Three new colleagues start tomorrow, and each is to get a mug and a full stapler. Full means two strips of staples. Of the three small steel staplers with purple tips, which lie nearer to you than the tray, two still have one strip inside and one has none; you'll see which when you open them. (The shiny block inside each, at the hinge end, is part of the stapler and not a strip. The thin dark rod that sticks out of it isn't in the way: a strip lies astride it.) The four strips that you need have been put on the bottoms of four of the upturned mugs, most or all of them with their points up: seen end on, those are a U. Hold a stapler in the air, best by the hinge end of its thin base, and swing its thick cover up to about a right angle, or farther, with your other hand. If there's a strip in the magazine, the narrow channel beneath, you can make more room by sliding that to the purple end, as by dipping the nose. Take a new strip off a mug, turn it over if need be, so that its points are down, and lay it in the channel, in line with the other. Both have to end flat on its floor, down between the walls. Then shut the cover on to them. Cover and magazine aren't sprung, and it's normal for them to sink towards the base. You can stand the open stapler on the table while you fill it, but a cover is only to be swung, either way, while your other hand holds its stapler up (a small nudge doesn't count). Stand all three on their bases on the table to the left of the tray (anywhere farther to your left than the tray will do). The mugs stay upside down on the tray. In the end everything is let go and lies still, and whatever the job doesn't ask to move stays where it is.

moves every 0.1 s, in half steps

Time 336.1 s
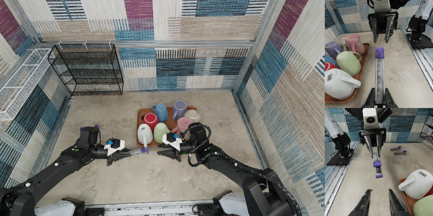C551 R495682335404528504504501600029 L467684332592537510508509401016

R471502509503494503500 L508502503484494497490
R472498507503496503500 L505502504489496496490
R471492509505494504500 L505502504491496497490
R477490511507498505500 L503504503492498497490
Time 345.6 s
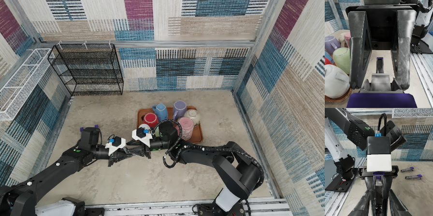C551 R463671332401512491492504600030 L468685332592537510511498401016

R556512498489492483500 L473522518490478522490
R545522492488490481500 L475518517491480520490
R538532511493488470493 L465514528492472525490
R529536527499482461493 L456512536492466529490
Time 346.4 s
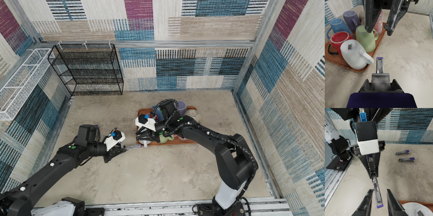C551 R471676349410541485485505599023 L457689342574560531540498408016

R537560547515472444500 L432512568498442518490
R541556548518472443500 L431510571502440513490
R540554550519472445500 L431510578506438506490
R542554549519472445500 L428512579509436503490
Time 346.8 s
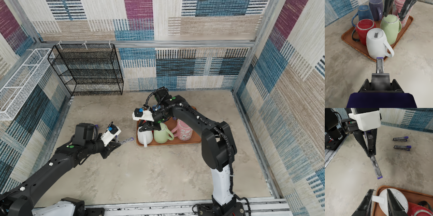C551 R473680363424562483476497597023 L448692351559566548562501422016

R536552550518472449500 L427522576511436499490
R530548555518474453500 L428526574511438498490
R530542529509480463500 L443516561512450496490
R525556507502482471500 L442512563517450493490
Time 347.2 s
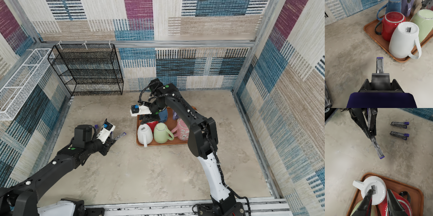C551 R473684375435575485466489594023 L440697358546566560578502438016

R518566491495482479500 L439512566522448493490
R511552491494486485500 L432524568527442490490
R510536491495490490500 L428526568529440489490
R512516485494492492500 L428518568538438488490
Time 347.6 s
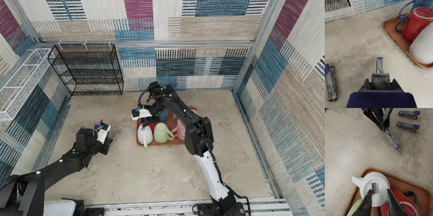C551 R474692375441579481461493592023 L432705364532563571590502457016

R509504486498494495500 L426506574544438488490
R509504486498496495500 L438500570554448485490
R509508486496496494500 L448492565563456482490
R508506488496496494500 L462488548558468486490
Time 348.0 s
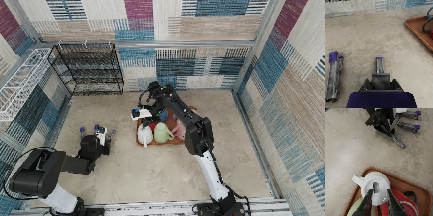C551 R475691375442579480460493591023 L424718371517553583598502479016

R508506490496498494500 L475474536551478488490
R504504495 L480474521539484492490
R501504498 L483480511530488493490
L484478509523490495490
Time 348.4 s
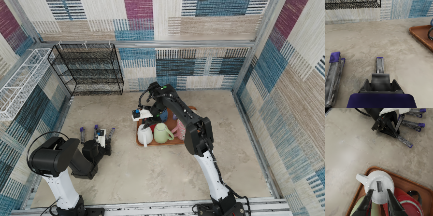C551 R476691374444580479459495591023 L424720373515542589599501483016

R497502503 L484482505518490498490
L484486503513490498490
L483494500510490497490
L484500499507490498490
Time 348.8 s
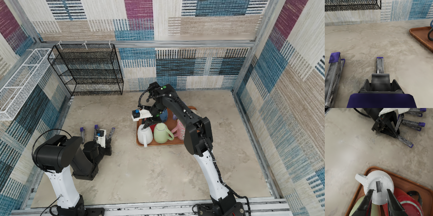C551 R476692374444580479459495591023 L424720374515540590599501483016

L484502499505490498490
L484508497503492499490
L483506494503492499490
L483506494500492500490
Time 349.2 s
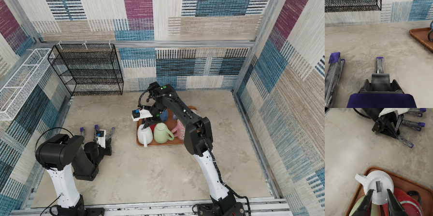C551 R476692374444580479459495591023 L423720374515539591599501483016

L483506494500492500490
L486506493500492500490
L486506493500492500490
L485506495500492500490
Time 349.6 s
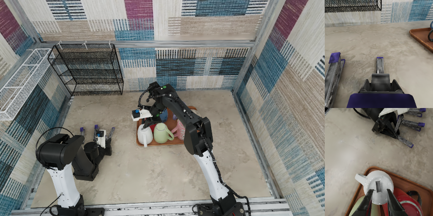C551 R476692374444580479459495591023 L423720374515538591599501483016

L485504495498492499490
L487506494498492499490
L489506494498494499490
L495506496
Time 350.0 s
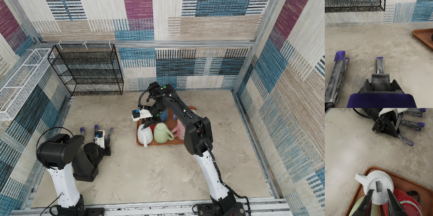C551 R476692374444580479459495591023 L422720374512538592599501486016

L497504497
L499506497
L501504498
L501504498
L501504498
L501504498
L501504498
L501504498
L501504498
L501504498
R495504496500498500500 L501504498497500501519
R488510492498496499500 L501504498497500501519
